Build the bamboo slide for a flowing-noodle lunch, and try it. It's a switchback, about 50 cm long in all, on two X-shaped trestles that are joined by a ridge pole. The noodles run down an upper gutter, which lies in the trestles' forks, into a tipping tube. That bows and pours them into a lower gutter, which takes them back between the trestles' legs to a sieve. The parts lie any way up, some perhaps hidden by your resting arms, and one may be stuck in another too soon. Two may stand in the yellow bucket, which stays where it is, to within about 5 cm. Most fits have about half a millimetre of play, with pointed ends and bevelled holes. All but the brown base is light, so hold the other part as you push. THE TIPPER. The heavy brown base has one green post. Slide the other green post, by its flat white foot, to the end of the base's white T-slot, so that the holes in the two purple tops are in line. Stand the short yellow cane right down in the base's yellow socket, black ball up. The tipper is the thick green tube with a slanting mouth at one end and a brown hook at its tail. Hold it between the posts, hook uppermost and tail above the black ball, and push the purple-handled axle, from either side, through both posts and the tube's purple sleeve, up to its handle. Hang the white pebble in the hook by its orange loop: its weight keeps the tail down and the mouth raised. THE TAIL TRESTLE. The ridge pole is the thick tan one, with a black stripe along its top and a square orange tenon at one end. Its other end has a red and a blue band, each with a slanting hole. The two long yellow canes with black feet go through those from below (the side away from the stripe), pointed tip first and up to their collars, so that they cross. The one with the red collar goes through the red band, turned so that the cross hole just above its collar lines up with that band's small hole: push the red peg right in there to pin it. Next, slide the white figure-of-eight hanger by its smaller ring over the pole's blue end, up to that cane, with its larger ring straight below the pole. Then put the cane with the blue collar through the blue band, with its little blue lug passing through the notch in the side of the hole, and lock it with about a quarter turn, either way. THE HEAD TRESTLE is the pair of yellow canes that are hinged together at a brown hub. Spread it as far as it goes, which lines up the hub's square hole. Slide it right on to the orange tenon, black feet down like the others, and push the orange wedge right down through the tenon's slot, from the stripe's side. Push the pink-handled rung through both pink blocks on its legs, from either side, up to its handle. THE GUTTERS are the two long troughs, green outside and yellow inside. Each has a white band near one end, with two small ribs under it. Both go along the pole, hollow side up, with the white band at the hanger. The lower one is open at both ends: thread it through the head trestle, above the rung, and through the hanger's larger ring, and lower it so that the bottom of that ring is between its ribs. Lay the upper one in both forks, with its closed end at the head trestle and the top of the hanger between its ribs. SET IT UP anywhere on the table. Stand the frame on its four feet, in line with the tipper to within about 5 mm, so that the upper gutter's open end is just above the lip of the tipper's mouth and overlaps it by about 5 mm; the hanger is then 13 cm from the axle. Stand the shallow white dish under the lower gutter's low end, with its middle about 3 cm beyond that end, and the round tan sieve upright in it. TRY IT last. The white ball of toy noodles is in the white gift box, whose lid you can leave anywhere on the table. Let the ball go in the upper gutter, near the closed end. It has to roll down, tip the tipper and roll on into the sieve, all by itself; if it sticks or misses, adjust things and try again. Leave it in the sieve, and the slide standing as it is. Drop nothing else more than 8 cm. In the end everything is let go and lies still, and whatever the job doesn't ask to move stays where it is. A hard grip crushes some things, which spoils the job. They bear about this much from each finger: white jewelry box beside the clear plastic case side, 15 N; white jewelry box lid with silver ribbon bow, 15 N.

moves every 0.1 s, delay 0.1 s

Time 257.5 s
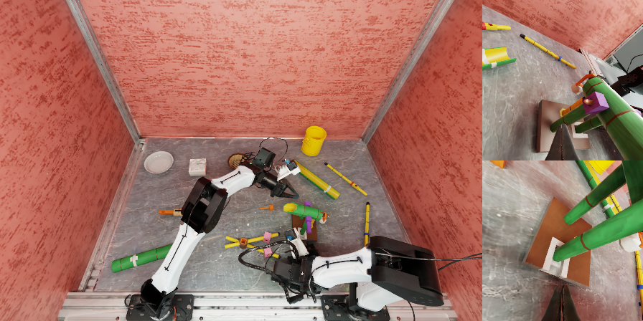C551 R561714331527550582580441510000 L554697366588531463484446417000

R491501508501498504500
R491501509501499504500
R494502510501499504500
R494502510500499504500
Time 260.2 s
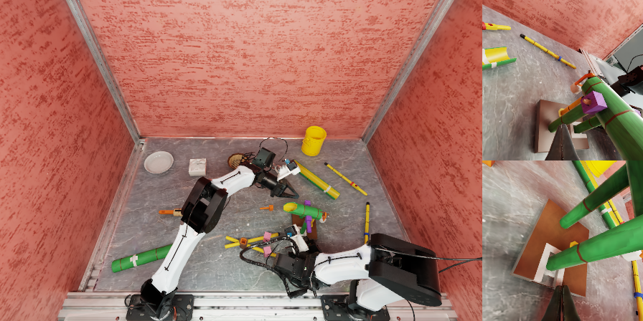C551 R562714334528548583578438510000 L554697366588531463484446417000

R496493490
R496493491
R496493492
R496493492
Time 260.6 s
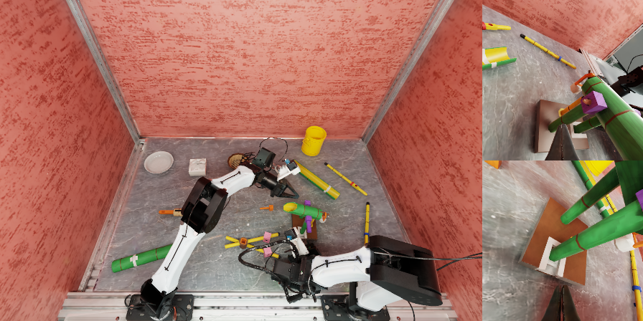C551 R561712331528548583579439509000 L554697366588531463484446417000

R496493492
R496494494
R497496497
R497497499
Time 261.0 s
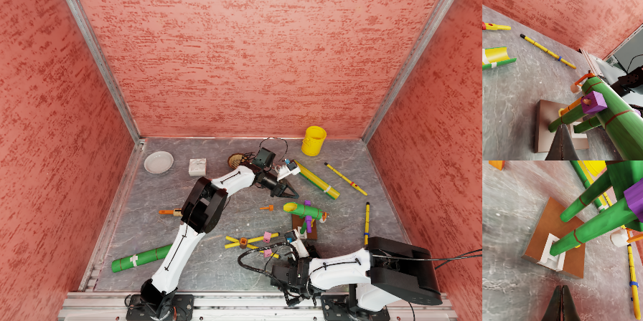C551 R561711329529548583579439508000 L554697366588531463484446417000

R496497500
R496497500
R495497500
R496497500
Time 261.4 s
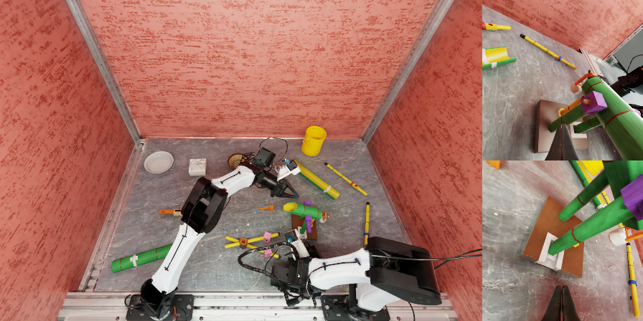C551 R561711329529548583579439507000 L554697366588531463484446417000

R497498500
hold
hold
hold
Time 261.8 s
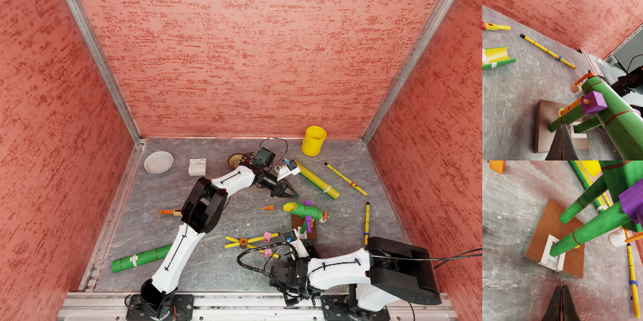C551 R560711329529548583580440507000 L554697366588531463484446417000

R502487491498498496500
R505474483496497492500
R510462478495497489500
R517457476494499487500
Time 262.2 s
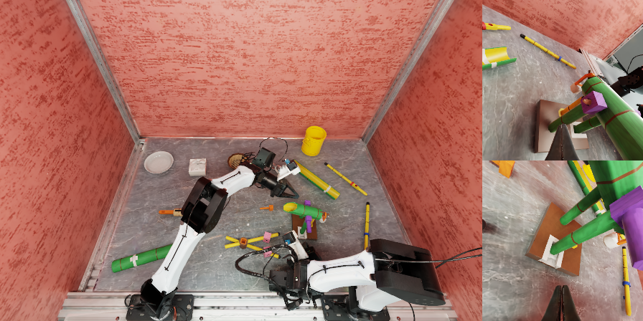C551 R558706326527547584577437511000 L554697366588531463484446417000

R522466480493500484500
R523475484493501482500
R516498497493503484500
R507517506494503486500
